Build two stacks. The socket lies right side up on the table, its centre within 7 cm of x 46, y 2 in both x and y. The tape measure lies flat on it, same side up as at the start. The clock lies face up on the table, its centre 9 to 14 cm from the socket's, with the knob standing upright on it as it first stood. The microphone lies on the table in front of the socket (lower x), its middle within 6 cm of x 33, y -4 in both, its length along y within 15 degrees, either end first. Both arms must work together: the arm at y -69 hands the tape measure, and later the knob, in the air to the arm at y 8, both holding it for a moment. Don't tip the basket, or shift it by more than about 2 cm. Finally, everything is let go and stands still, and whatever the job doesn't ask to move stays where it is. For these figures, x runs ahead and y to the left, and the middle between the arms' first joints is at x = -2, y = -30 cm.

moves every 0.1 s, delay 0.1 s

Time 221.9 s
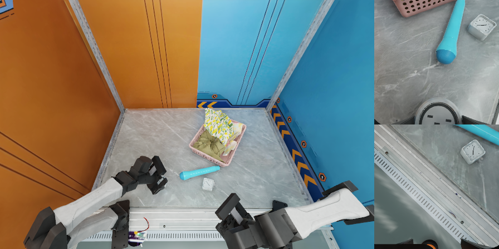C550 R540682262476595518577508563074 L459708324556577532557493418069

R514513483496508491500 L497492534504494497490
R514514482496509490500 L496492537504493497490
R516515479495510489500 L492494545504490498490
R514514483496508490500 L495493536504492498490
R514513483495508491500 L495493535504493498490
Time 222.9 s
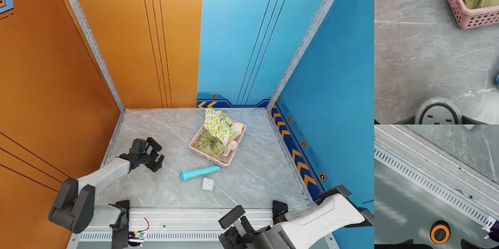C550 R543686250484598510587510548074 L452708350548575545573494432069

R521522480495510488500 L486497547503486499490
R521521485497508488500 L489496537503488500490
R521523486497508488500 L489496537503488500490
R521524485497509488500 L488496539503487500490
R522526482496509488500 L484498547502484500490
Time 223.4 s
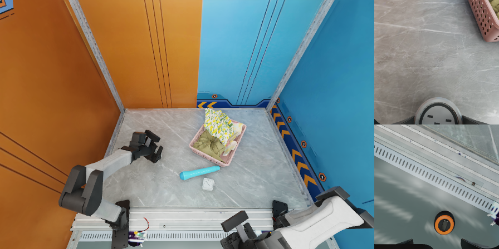C550 R545689244488599505592509539074 L448709363543575551581494441069

R519523485497507489500 L486498536502486500490
R517523485496508490500 L487498536502486500490
R515523483495509491500 L487499537502486500490
R515523484496508492500 L487501537502486501490
R514524482495508492500 L485503536502485501490
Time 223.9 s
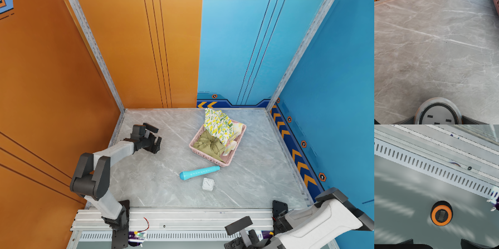C550 R549693239494600500595506531074 L444710378535575557588494453069

R513524481495509492500 L485504534502486501490
R511522485496508493500 L489503527501488500490
R511523486496507493500 L490506522502489500490
R511524488496507493500 L491509518502490500490
R511522490497506493500 L493508514502491500490
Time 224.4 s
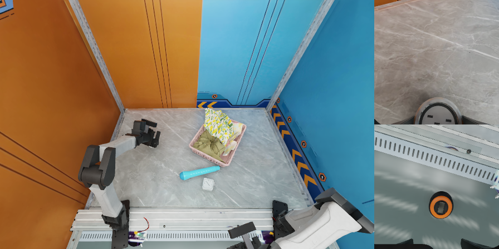C550 R551697234496600494597506523074 L441713386529575560593494463069

R510522493498505494500 L495509511501492500490
R509522495498504494500 L496507509502493500490
R509522497498504494500 L497506508503494500490
R509522498499503494500 L497507506502495501490
R507521500499503495500 L497508504502496501490
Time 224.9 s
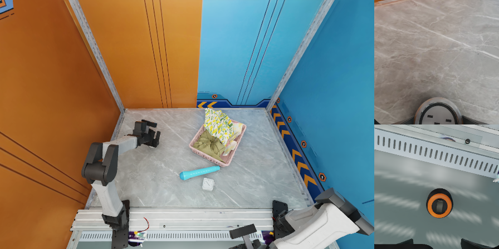C550 R552701232497600491598505518074 L440716388526574562594494466069

R507521501499503495500 L497510501501496501490
R507521503499503495500 L497511500500496501490
R507520504499502495500 L497512498499496501490
R506518505500502495500 L497512496498496501490
R506515504500502495500 L497511495498497501490
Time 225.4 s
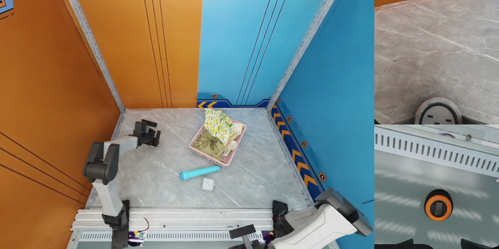C550 R552704233497599490598505517074 L440717389526573563594495467069

R506514503500501495500 L497509495499497501490
R508513503500501495500 L498509495499497500490
R508513503501501494500 L498509495499497500490
R509513504501501494500 L498509494498497501490
R509513504501501494500 L498507496
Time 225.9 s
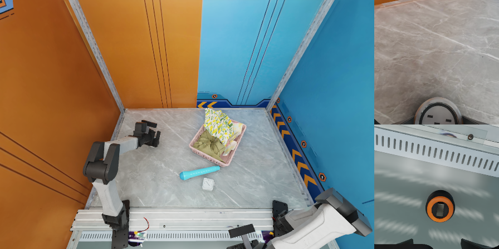C550 R552704232497599489599505516074 L440718389525573563595495469069

R508512503501501495500 L499504498
R505508502501500496500 L499502499
R502503500 L500502498
L501502498
L500502498
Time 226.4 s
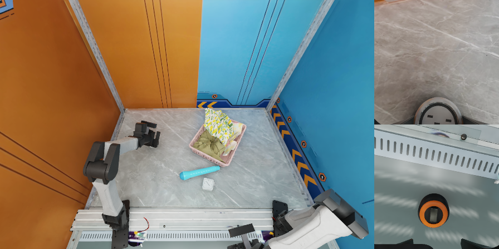C550 R554708233502599490599500516074 L439719389523574564595496470069

L500502498
L500502498
L500502498
L500502498
L500502498
L500502498
L500502498499500500514
L500502498499500500507
L500502498499500500507
L500501498
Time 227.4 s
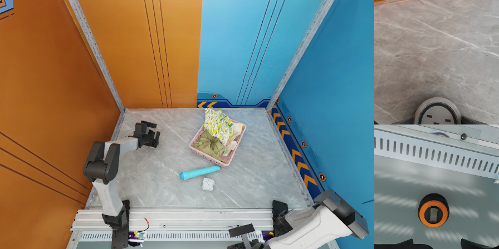C550 R554708233502599490599500516074 L439719388523574563595496470074

hold
L500498501
L500498501
R496506509500498501500 L498490494
R492512518500496501500 L495482486
R491519522500495501500 L493476480
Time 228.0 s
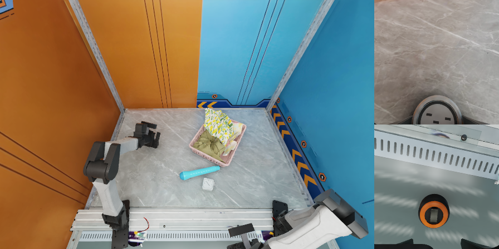C550 R553708235501599490599501515074 L439720387523575562595495470074

R494523520500493500500 L494470479
R496521513500492500500 L495468486
R497519508500493501500 L494471490503500499500
R497516505500494502500 L494476490
R498515504500496501500 L494480489
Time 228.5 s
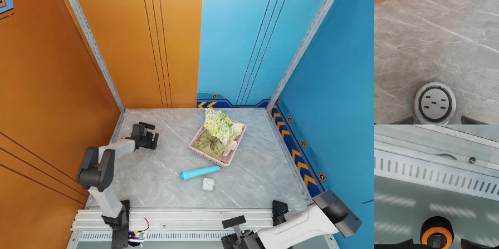C550 R551715241502599490598500519074 L437714381523575562596495471074

R498514503500497501500 L495481490
R499513503 L496480492
R500513503 L496479493503501500500
R500513503 L496479493503501500500
R500512503 L496480494503501500500
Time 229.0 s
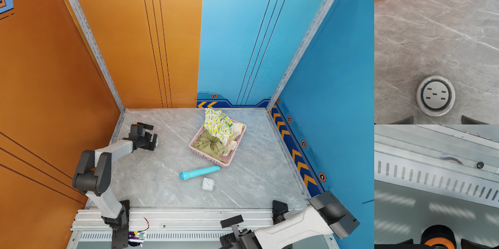C550 R550719242502599490598500521074 L436711378522576561596495471074

R500509502 L497483496503501499500
R501507501 L497485497503501499500
R501505501 L497487498503501499500
R502505501 L498486498503502499500
R503505502 L499485499503502499500
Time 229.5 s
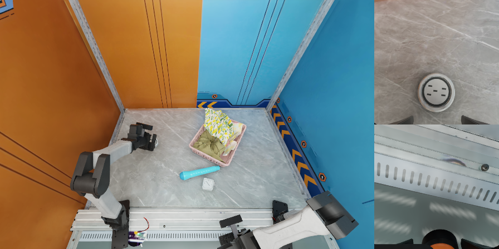C550 R549720242501599489598501521074 L436711377522576561596495472074

R503505502 L500484500504502499500
R503504502 L501486500503502499500
R501502501 L501492500
hold
L500502499
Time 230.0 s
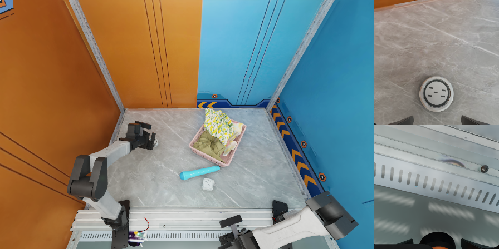C550 R550721242502599489598500522074 L436707377523574563595495470074

hold
hold
hold
hold
R500500500500500500460
R500500500500500500460
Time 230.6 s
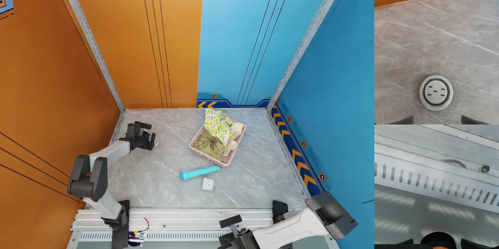C550 R550721242502599489598501522060 L436707377524574563595495470074

R500500500500500500460
R501500500500500500460
R501500500500500500460
R501500500500500499460
R501488501500502500490 L505496493501500501500
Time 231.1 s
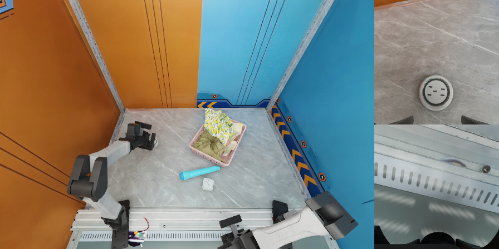C550 R550721242501599489598501522053 L436707377524574563595495470074

R501475501500504500490 L509492486502501501500
R507467512500506501490 L513488478503501501500
R511459521499509503490 L516483474505501501500
R511457526499510505490 L516482476505500501500
R519466531499509503490 L515483476505499501500
R528478535500507500490 L513485476504498501500
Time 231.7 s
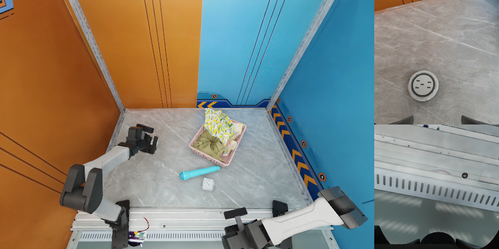C550 R551710250495599488599507512053 L442702369527571565594497465074

R534485539501506498490 L514487473503498502500
R528488527501503497490 L509491480502497501500
R524487526500503499490 L509491479502497501500
R523487529500503500490 L509492476502497502500
R526486536500505501490 L513490470503498502500
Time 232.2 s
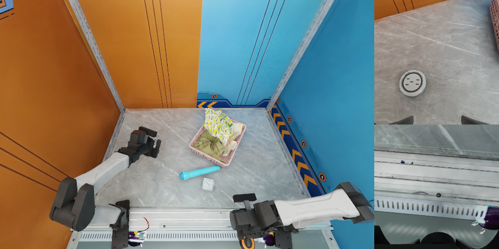C550 R558706264493599489600507501053 L448697361527568568593500463074

R523488525 L510491477502497501500
R519487524499502500490 L508492479503496501500
R517487527499504500490 L509493478503496501500
R516484535499508501490 L513493472503498502500
R512484523499504502490 L509494478502497501500
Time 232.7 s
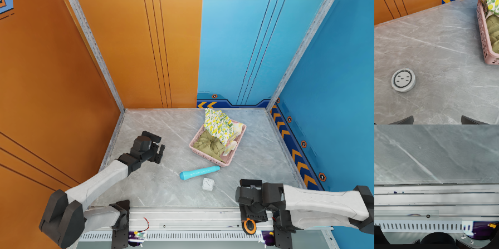C550 R564703280491599491599508487053 L455692352529565570591502459074

R500482520499503504490 L508493480503496501500
R487479522499504505490 L509495479503496502500
R478475531499508507490 L514494473504498502500
R479478524500506506490 L508495480503497501500
R474481520500505507490 L506495482503495501500
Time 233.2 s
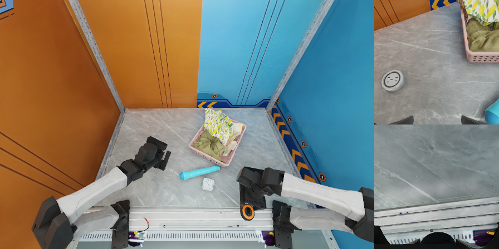C550 R562700292489599492597508475053 L463688343532562572589505456074

R468482520500505507490 L508495481503495501500
R459481526500507507490 L514493477504497501500
R464482522501506508490 L510493483504497500500
R461482523502507509490 L509491486505495500500
R460483524501508508490 L512490485506495500500
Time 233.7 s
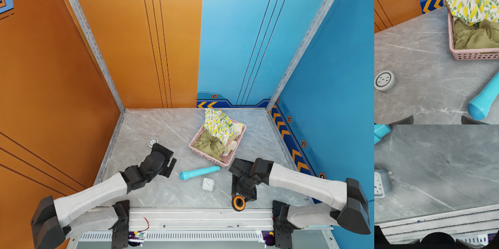C550 R554698299488599492595509471053 L468687336531560573589509455074

R454482529501509508490 L519487481506497499500
R462483523501508508490 L514488487505497499500
R462483523502507508490 L514486491506495498500
R461484524501507508490 L519485491506496498500
R455484529501508507490 L526485486507497498500
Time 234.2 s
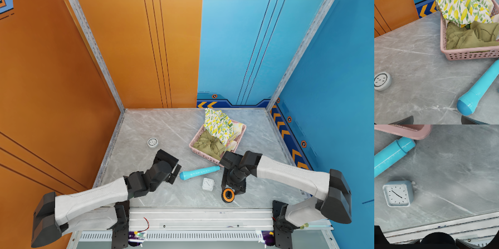C550 R542697308485599494593512465053 L475686329532557576587513453074

R464485523501507507490 L520487491505497498500
R464484523501507507490 L517488493505496498500
R463484524501507506490 L517489493505496498500
R457484529501508506490 L522489490506497498500
R469485520500507505490 L518490492505498498500
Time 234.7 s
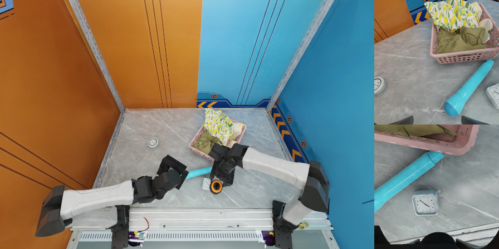C550 R527696319481598497590516459053 L483684323534554577586516451074

R472486519500507504490 L517490494505497497500
R471486520499507503490 L518489494505497497500
R470486521499506503490 L520489493504497496500
R472487520500506503490 L521489492504498496500
R479487515499506502490 L519489493504497496500
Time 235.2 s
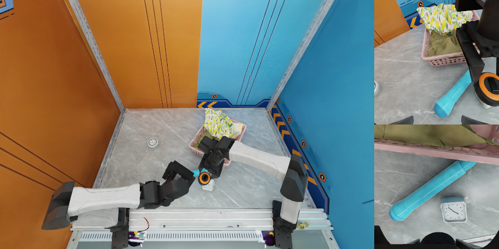C550 R516695327478598500587520455053 L489684320534551579585518451074

R482487512499506501490 L517490494504498497500
R484488511499505501490 L516491494504498497500
R488489509499505501490 L513492496504498497500
R490490507499504501490 L513492496503498497500
R492490506499504500490 L513491497503498496500
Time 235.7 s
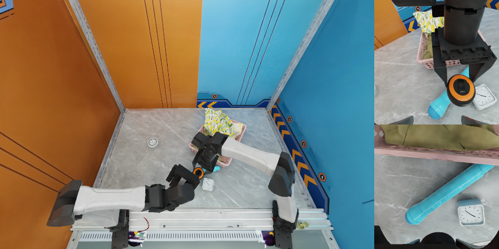C550 R509694332477597500585521452053 L493684317535549580585520451074

R492490506499504500490 L513490497503498496500
R492489506499504501490 L513490497503498496500
R493490505499504501490 L514491496503498496500
R494490505499504501490 L513491496503498496500
R496490504499503501490 L511492497502498496500
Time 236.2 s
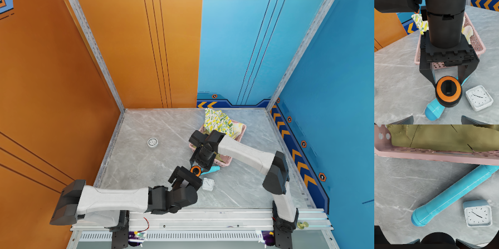C550 R506694334477597500584521450053 L495683316535548580584521451074

R497490502499503501490 L509491499502498496500
R499490500 L508491500502498496500
R499490500 L507492500502498496500
R498490500 L507492500502498496500
R498490500 L507492500502498496500
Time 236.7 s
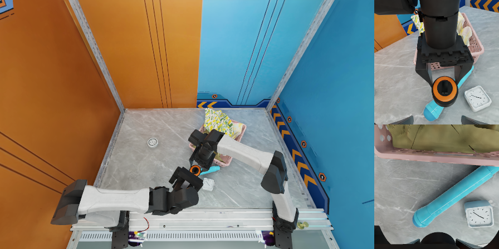C550 R506693335477597500584520450053 L496683316535547581585521451074

R498491500 L507493500501498496500
R499495500 L506495500501499497500
R500498499 L503497500
L502499500
L502499500
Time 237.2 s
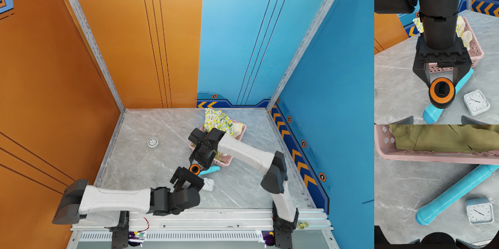C550 R506691335476597501583521448053 L497681316535545582586520453074

hold
hold
hold
hold
hold
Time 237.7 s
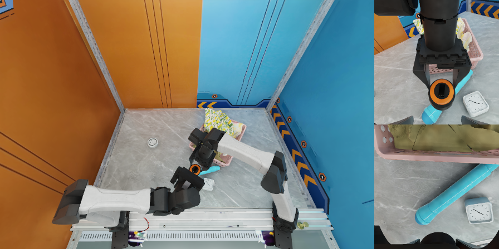C550 R506691335476597500583520448053 L498681316535545582586519453074

hold
L507506507
L514511514
L517515520
L516514522
L514509519499503499500
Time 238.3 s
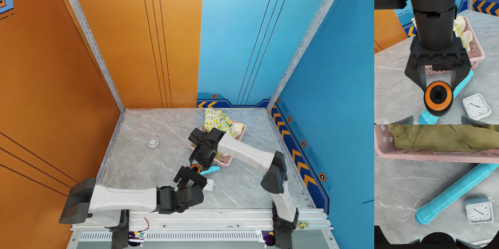C550 R506691335476597500583520448053 L501686320533545583587520454074

L513507515499504499500
L510506512499504499500
L508508511499503500500
L506508509499503501500
L504509509499503502500
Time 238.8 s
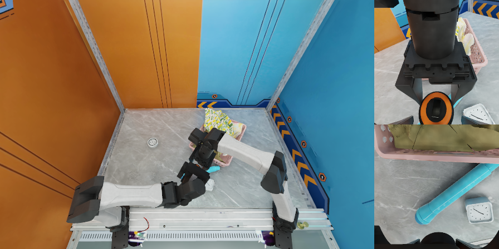C550 R506691335476597500583520448053 L505688325535544583587518454074

L503509508499503502500
L502509509499502501500
L502509508499502502500
L500509505499502502500
L499508503498502502500
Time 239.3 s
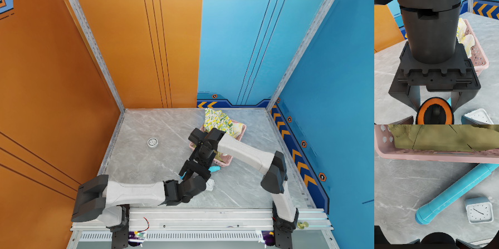C550 R506691335476597500583520448053 L507689328536544583587517453074

L499506502498502502500
L498506502498502503500
L497506502499502503500
L497506502499502502500
L497505502499502502500
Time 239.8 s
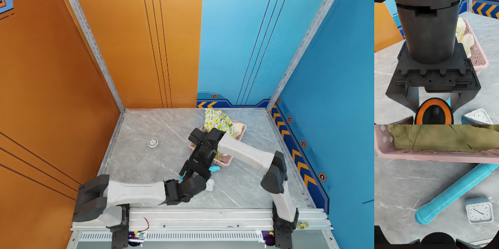C550 R506691335476597500583520448053 L507689328536544582586517453074

L498505501
L498505499
L497505499
L497504499
L497503499
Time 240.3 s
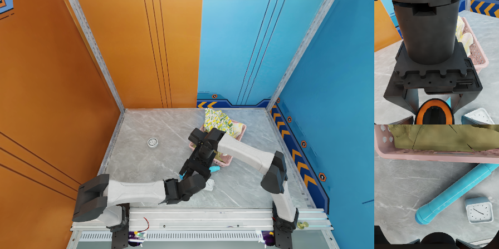C550 R506691335476597500583520448053 L506690328537546581585518451074

hold
hold
hold
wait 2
L500499500500499500460
L500499500500499500460
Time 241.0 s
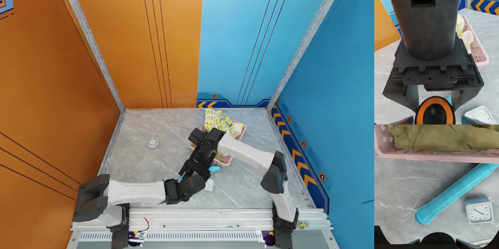C550 R506691335476597500583520448053 L506691329536546581585519451061

L500499500500500500460
L502499499500501500460
L502499499500501500460
L502499499500500500460
hold
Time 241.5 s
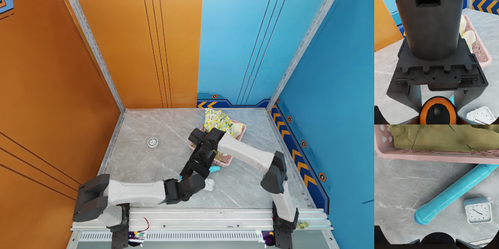C550 R506691335477597500583520448053 L506691329536546582586519452056

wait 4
R499500500501500500522
R499500501501500500522
R499500501501500500522
L501498500
R504502497 L501496500
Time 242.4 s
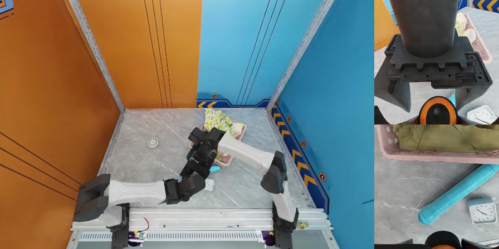C550 R505690336474597502582523448075 L505692329535546581585520452056

R505503496499499497500 L502496500
R505503497 L502496500
R510496501498499497500 L493497494500498498490
R515488506498499497500 L486498487499496497490
R524486506497498498500 L474499497499494496490
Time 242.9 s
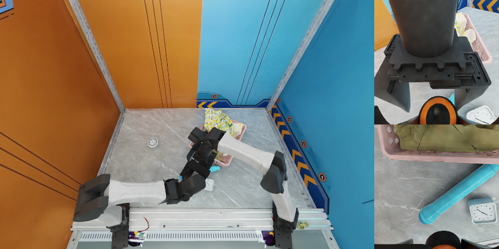C550 R505689336475597501582522448075 L505691328535546581586519452056

R532486505497497498500 L463498510499492496490
R536490500495497497500 L457500521499491497490
R540489492495495497500 L457501529499491497490
R543486486495494498500 L460504530499493497490
R545485483495494499500 L463504529499495496490
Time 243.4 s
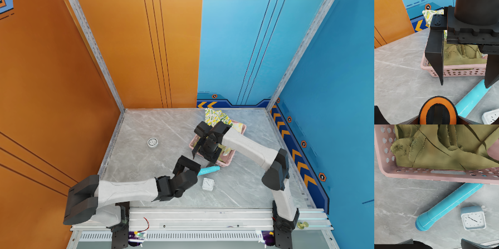C550 R515688341477597499583519447075 L493691334527547584591515462056

R546486483496494500500 L466502530500496495490
R546489483496494500500 L469499531501497494490
R545492484496494501500 L470498531501497494490
R542493485497494501500 L471499531502497494490
R542494486497494502500 L471500530502498495490
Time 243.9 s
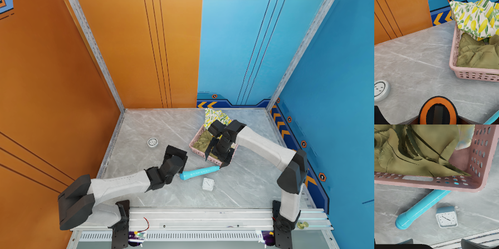C550 R531686337479597493585514449075 L479693348520549585595511471056

R540495486498494502500 L471500530502498495490
R539495486498494503500 L471500530502498495490
R539496487499494503500 L472500530503498494490
R538497487499494503500 L472502530503498495490
R538498488499494503500 L472506529502499496490
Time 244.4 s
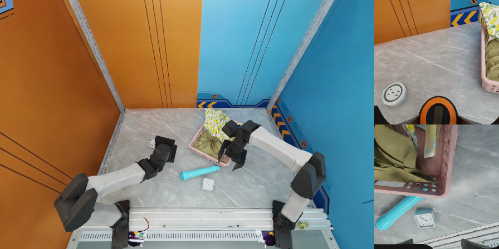C550 R547687334480597488586511450075 L466694361515548586598506480056

R538499488499493503500 L473509530501499496490
R538499487499493503500 L473513530501499497490
R539500486498493502500 L474512530501498497490
R539500485498493502500 L475508532502498497490
R539501484498493502500 L476504533503498496490
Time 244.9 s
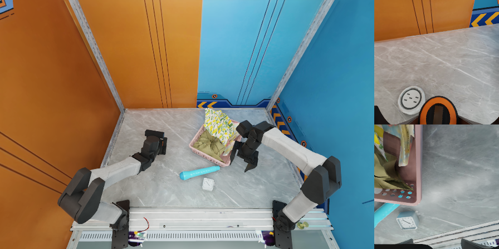C550 R561687333479597485587511452075 L453700372509551586599503488056

R542502481497493501500 L478499535505498496490
R545502479496493501500 L479495537506499495490
R539501479496493501500 L485493532507500496490
R540502477496493501500 L487495528506500496490
R541503476495492501500 L489498525506500497490
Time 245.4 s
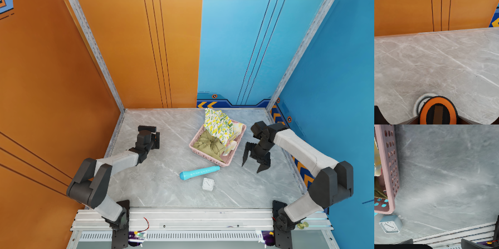C550 R577689332479596482588511454075 L443703382505552586600499495056

R537502477495493501500 L491499522506500497490
R538503478495493501500 L492503519506500498490
R538504476496492500500 L494506516506500498490
R539504475496492500500 L497507513506500498490
R537503476496492500500 L498507510506500499490
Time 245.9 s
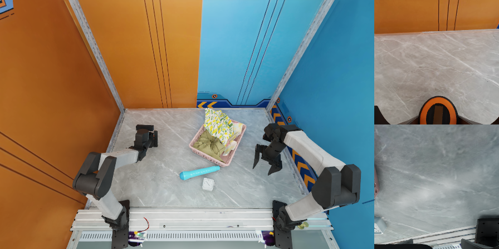C550 R591691329479595479589510456075 L440709387504552586600497497056

R525501479496493499500 L499502507506500499490
R522502480496493499500 L499502505505500499490
R520502480496494499500 L498504503504500499490
R519502480496495499500 L498506501503500499490
R518502480496496498500 L497507499
